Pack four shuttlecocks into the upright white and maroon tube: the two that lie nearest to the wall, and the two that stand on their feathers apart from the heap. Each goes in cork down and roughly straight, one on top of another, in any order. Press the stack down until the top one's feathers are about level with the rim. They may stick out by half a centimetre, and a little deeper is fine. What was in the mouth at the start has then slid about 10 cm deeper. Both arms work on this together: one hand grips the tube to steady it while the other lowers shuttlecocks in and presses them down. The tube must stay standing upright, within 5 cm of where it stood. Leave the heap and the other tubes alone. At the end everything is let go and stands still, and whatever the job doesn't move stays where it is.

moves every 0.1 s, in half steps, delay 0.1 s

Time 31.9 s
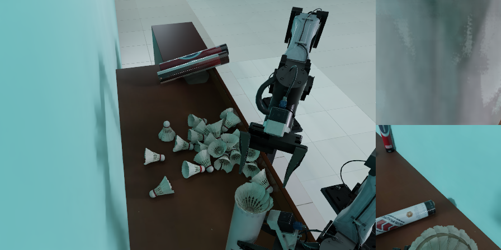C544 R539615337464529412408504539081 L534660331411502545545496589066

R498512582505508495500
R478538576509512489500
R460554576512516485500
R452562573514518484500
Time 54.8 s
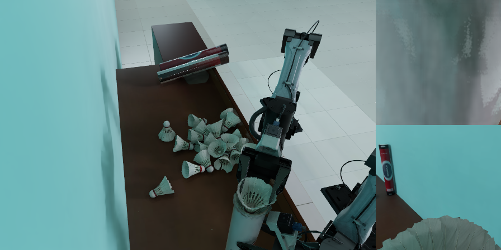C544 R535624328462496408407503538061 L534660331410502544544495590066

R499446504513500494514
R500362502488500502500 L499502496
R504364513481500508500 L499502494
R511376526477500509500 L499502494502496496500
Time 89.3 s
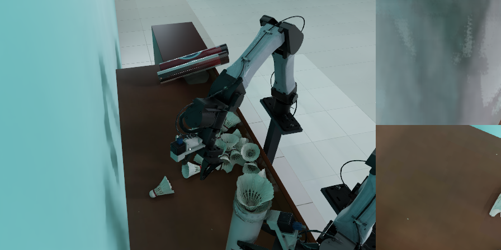C544 R507670384468587462439512579077 L534660331411502546545495589066

R445540537512514483500
R443540535514514486500
R443542537514514486500
R443542537514514486500
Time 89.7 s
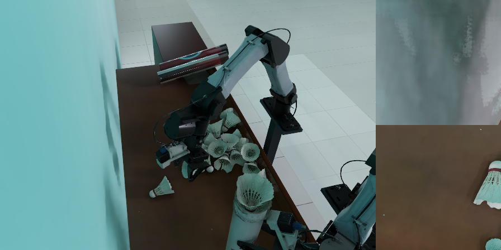C544 R500680390477594474446510584077 L534660331411502546545495589066

R442542541516514486500
R456522529509510493500
R458518527508510497500
R460514525509508495500
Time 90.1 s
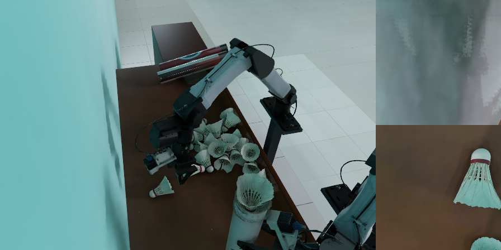C544 R495688395484597483452507587077 L534660331411502546545495589066

R456518527509510495500
R466514526506508497500
R471510524506508497500
R473502519506506499500
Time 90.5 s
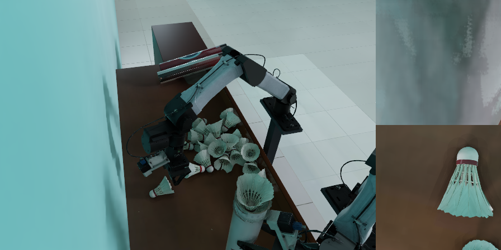C544 R491692397488599488455505589077 L534660331411502546545495589066

R472502517504506499500
R475504519504506499500
R475504519504506499500
R478500517502506500500
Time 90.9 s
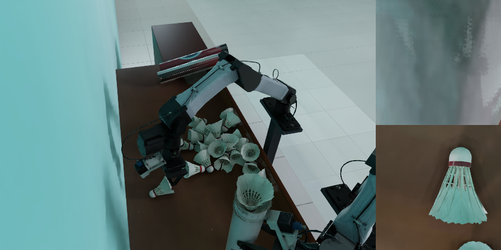C544 R489694398490599492456503590077 L534660331411502546545495589066

R478500517502506500500
R480500518502506498500
R480500518502506498500
R482498516
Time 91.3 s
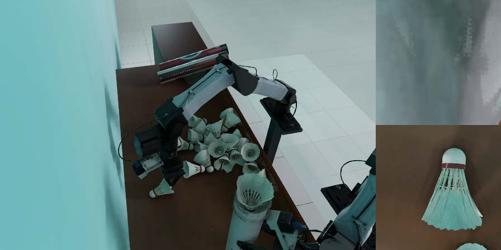C544 R488696399492599494458502591077 L534660331411502545545496589066

R484494512
R487490510
R489488511
R489490511
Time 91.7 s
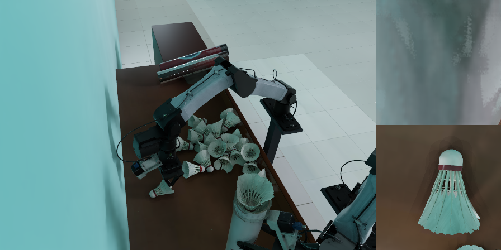C544 R487697400492600494458502591077 L534660331411502545545496589066

R489490511
R489490511
R489490511
R489490511
R489490511
R489490511
R489490511
R491492509
R493494507
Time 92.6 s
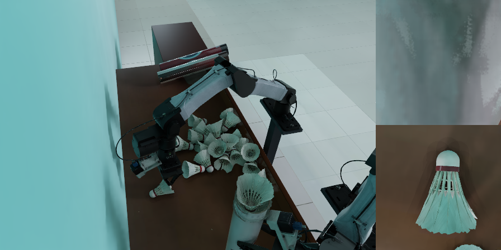C544 R487696400492599494459502591077 L534660331411502545545496589066

R498496504
R498496502
R498494502
R498496502
R498496502
R498496504
R498496502
R498496502
R498496502
R498496502
R498496502
R496508501
R494520501
R490546501500502502500
R490568503500504500500
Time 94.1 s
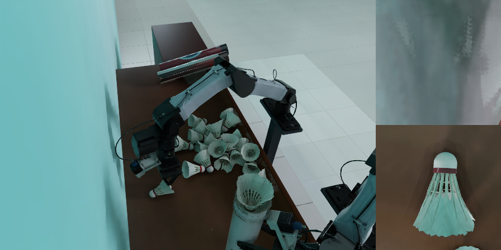C544 R485698400490599493459502591077 L534660331411502545545496589066

R495582505
R499590508504506497500
R499582508502506496500
R499570506
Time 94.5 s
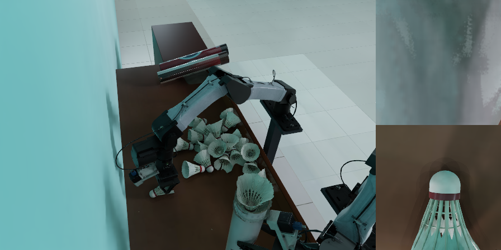C544 R484711400491599494460502592077 L534660331411502545545496589066

R498548504
R496530501
R494512499500502502495
R492502499498502504495
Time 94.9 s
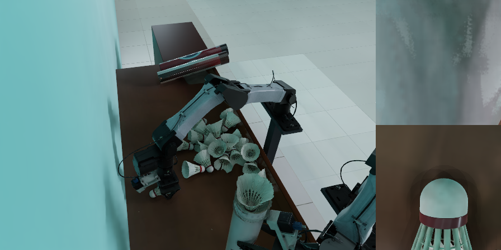C544 R485718401492600495461501592075 L534660331411502545545496589066

R492500499498502504492
R496500499500502502492
R500500502500502500492
R500500502500502500492
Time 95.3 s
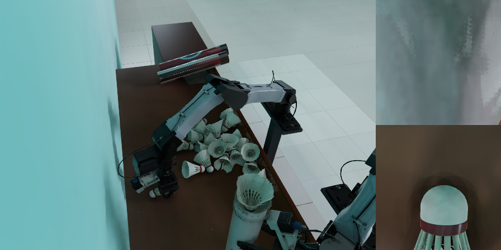C544 R484718400491599495461501592063 L534660331411502545545496589066

R500500502500502500492
R500500502500502500492
R500500502500502500492
R500500502500502500492
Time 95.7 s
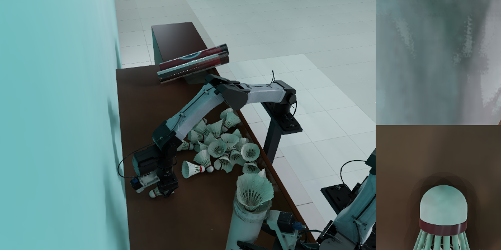C544 R484718400491599495461501592055 L534660331411502545545496589066

R500500502500502500495
R500500502500500500495
R500494502498508500506
R500486502498514498500
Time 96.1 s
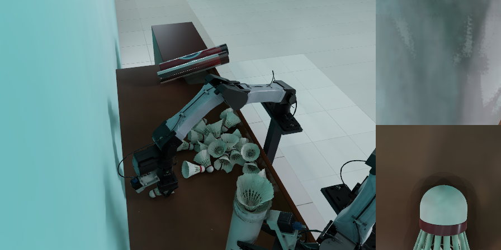C544 R484718400491599495462501592055 L534660331411502545545496589066

R500480502497528496500
R498472498494538497500
R493476495492548497500
R493478493492552497500
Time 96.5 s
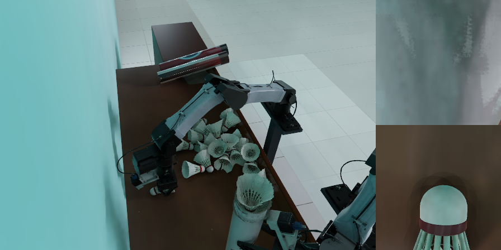C544 R485717401493600496475502597055 L534660331411502545545496589066

R491480489490554497500
R497492492491554495500
R501500494491554493500
R505506495491554493500
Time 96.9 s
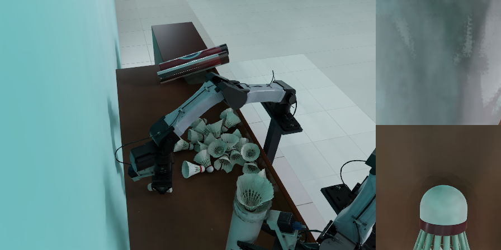C544 R484714400492600496501504600055 L534660331411502545545496589066

R505504495491554491500
R507504495491554491500
R503502494491554491500
R505502495491554491500
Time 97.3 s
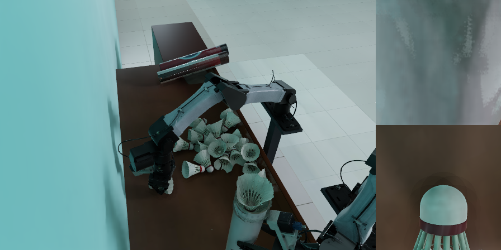C544 R484714399493600495527507596055 L534660331411502545545496589066

R503502494491554491500
R503502494491554493500
R503508494491554493500
R506516497493554491500
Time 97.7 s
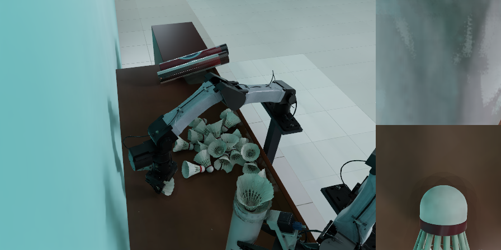C544 R484713398495600493555508583055 L534660331411502545545496589066

R506522497493546491500
R508528497495538491500
R508526497497524494500
R508520499497514494500
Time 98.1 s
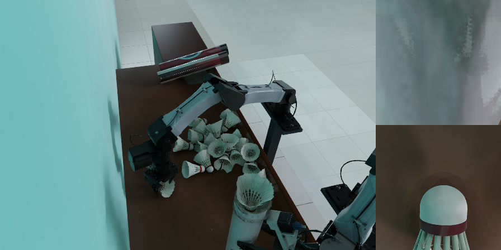C544 R484715397495600493569509571055 L534660331411502545545496589066

R506512497497506496520
R506510497496502498520
R504510497498500498511
R508510499
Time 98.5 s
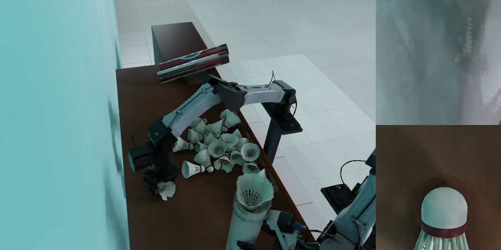C544 R484716396495600492572509568074 L534660331411502545545496589066

R510510501
R510510499
R510494501
R510478501
R508442499
R504404499500500502500
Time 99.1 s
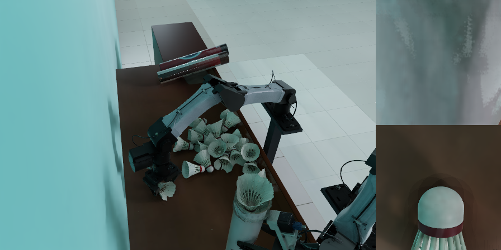C544 R486716398499600494573505568074 L534660331411502545545496589066

R499368496500500512500
R489336491503500525500
R493346493505500525500
R500384498505500521500
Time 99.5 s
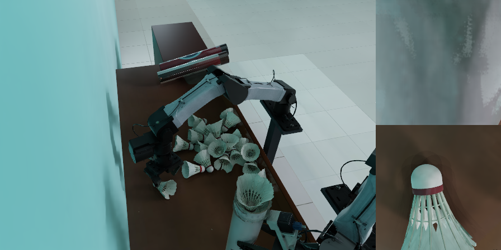C544 R485699399494600496574507567074 L534660331411502545545496589066

R510438497508454513500
R514470500513408508500
R510476497515370506500
R507472495515350508500
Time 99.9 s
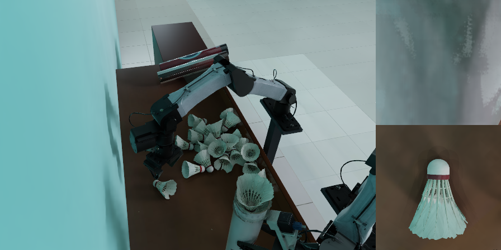C544 R486695401491600498551507586074 L534660331411502545545496589066

R505472493515342508500
R503472490513336508500
R505472489513334508500
R504472488513332508500
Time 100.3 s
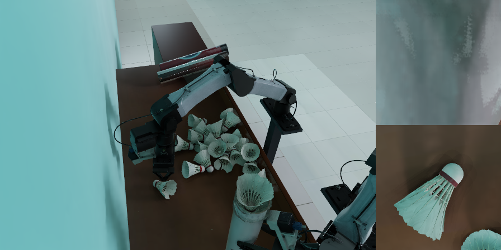C544 R486695403492600497489502599074 L534660331411502545545496589066

R505472489513332508500
R505472489513332508500
R507472489513332506500
R508472487513330506500
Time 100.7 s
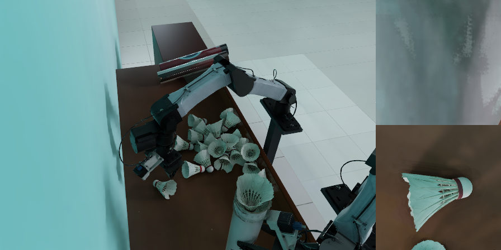C544 R483694405493600497417496555074 L534660331411502545545496589066

R506472487513330506500
R506472485511330505500
R504472484511332505500
R504472484511332505500
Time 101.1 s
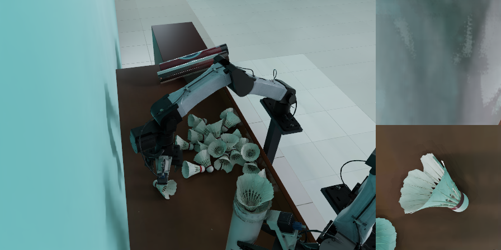C544 R481694405495600498401494490074 L534660331411502545545496589066

R504472482507376505500
R504472482501420504500
R504472482499456504500
R504472482498474504500
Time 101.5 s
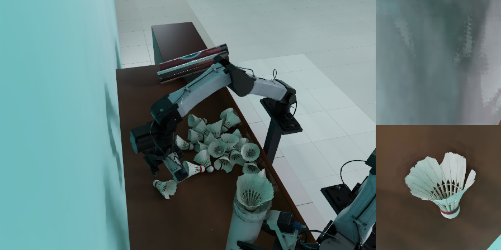C544 R479694404495600500422496438074 L534660331411502545545496589066

R504472482496482503500
R504472482496486503500
R504472482496490503500
R504472482496490503500
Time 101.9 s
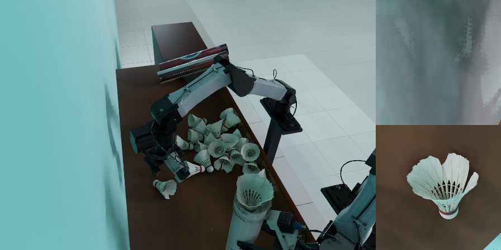C544 R479694404495600500424496435074 L534660331411502545545496589066

R504472482496492503500
R504472482496492503500
R504472482496492503500
R504472482496492503500
R504472482496492503500
R504472484496492503500
R502472488496494503500
R499478494
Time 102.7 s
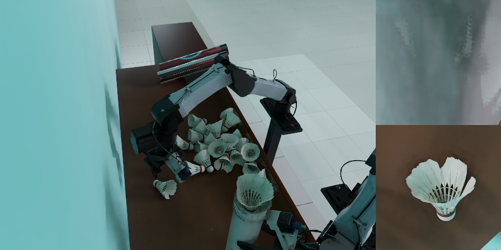C544 R480692402494600499426495433074 L534660331411502545545496589066

R501486496
R502490496
R502490496
R502490496
R502490496
R502490496
R502492496
R502492498
R502492498
R502502496
R502514496500496498500
R506538497502492496500
R505562495505488495500
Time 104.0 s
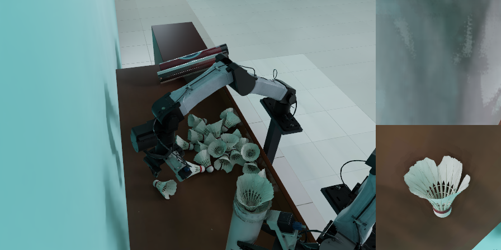C544 R479692401493600499428494431074 L534660331411502545545496589066

R507588495507486491500
R512612498510484487500
R512622500510484487500
R510616499509484489500
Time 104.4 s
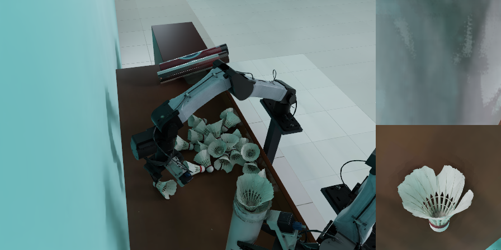C544 R480702400496600501433498426074 L534660331411502545545496589066

R504598499507486493500
R502588498507488495500
R504572502507492495500
R505562505504496497500
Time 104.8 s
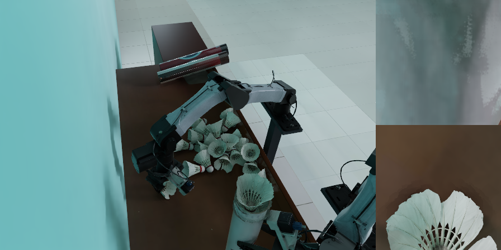C544 R480711399498600502437501422074 L534660331411502545545496589066

R505550505504498497495
R509544509505500495495
R513544512507500493492
R511544509507500495492
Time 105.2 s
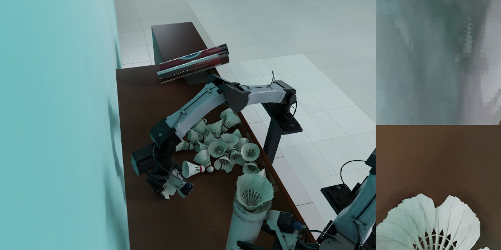C544 R479712398497600501438499422067 L534660331411502545545496589066

R509542509505500495492
R511542509507500495492
R511542509507500495492
R511542509507500495492
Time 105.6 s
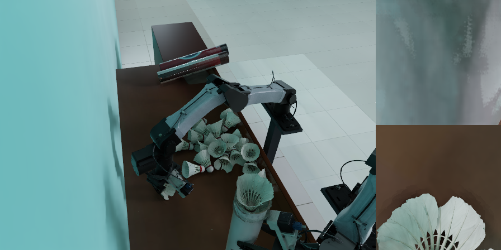C544 R479712398497600501438499422056 L534660331411502545545496589066

R511542509505500495492
R511542509505500495495
R513542512507500493495
R513530512507500493506
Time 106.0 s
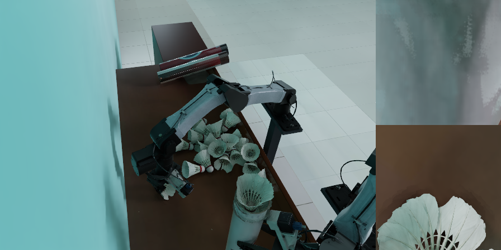C544 R479712398497600501438499422055 L534660331411502545545496589066

R511518511507500495500
R511488507503500494500
R512458504501502496500
R511416489492508497500
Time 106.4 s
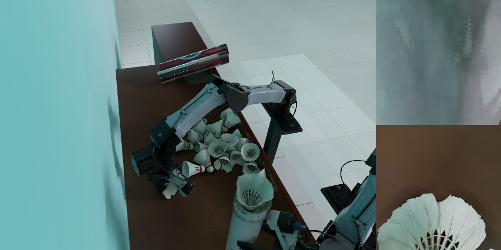C544 R481712399501600504438504422055 L534660331411502545545496589066

R508378473482514500500
R510358453470524500500
R516358442462530499500
R528368437459536493500
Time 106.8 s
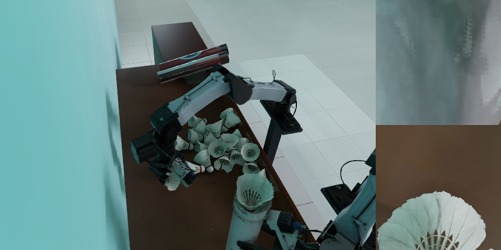C544 R483692396501600494432496426055 L534660331411502545545496589066

R540378439457538486500
R548388442458538482500
R552392442458538479500
R552392442458538479500
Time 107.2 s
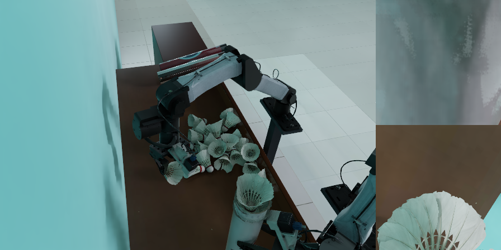C544 R487671388500596473422483440055 L534660331411502545545496589066

R552390442456540478500
R552390444457540476500
R548386444457540476500
R548386444457538476500
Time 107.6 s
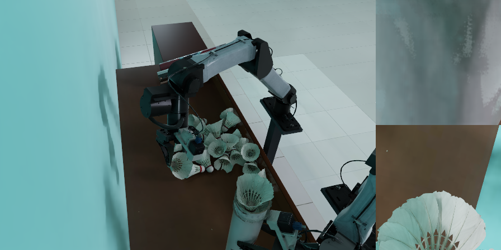C544 R494653380499588453412477459055 L534660331411502545545496589066

R548390444457538474500
R549390446459538473500
R549390448459538473500
R547392450459538471500
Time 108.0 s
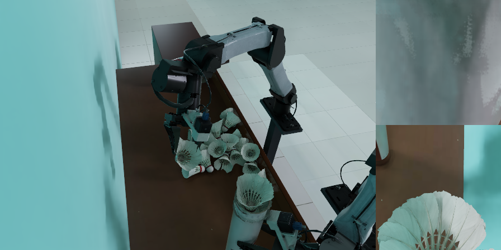C544 R500633371493575434406473480055 L534660331411502545545496589066

R547392452459538471500
R544394453460538469500
R544398453462536469500
R542400455462536469500
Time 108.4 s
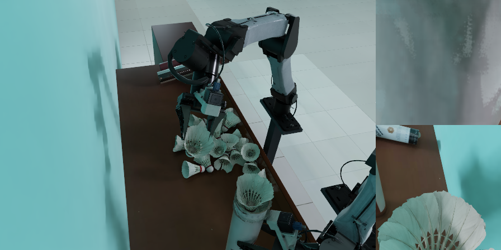C544 R507616363486560422403476499055 L534660331411502545545496589066

R538402456464538469500
R534416456467538472500
R528426455469538474500
R528446451473534478500
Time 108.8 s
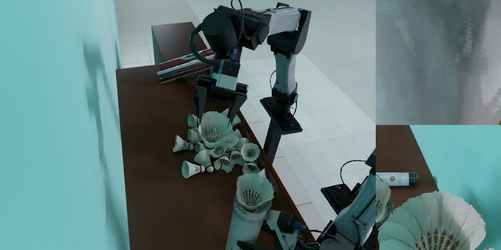C544 R517599353479544413402488518055 L534660331411502545545496589066

R529460449476530481500
R533482448482526484500
R533502446486524486500
R514514466493520489500
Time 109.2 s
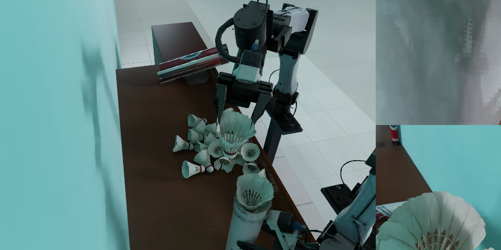C544 R526593342473534410404495527055 L534660331411502545545496589066

R510522471495520489500
R506520469495518491500
R509524465495518489500
R506524472497514492500
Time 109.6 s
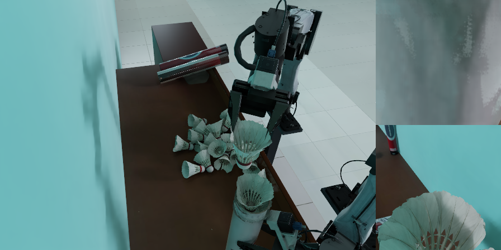C544 R531592337469531410405498532055 L534660331411502545545496589066

R499530474499514492500
R493536475499512492500
R496540471501512492500
R496544471503510490500
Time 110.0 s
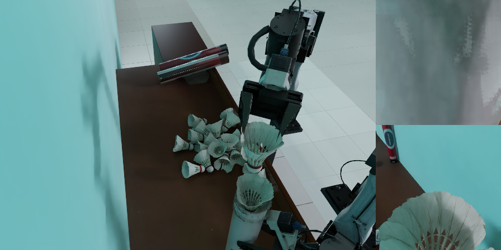C544 R533591335467527410406500535055 L534660331411502545545496589066

R496546471503510490500
R489546472503508492500
R490544470503508492500
R490548470503508492500
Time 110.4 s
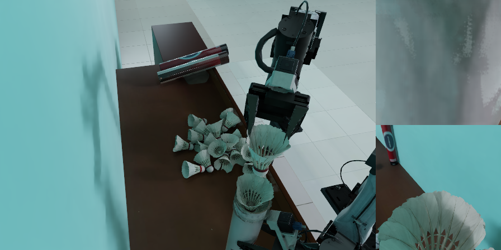C544 R535591334466527410407501536055 L534660331411502545545496589066

R492548471503508492500
R489544474503506492500
R487546478505506493500
R484546480505506493500
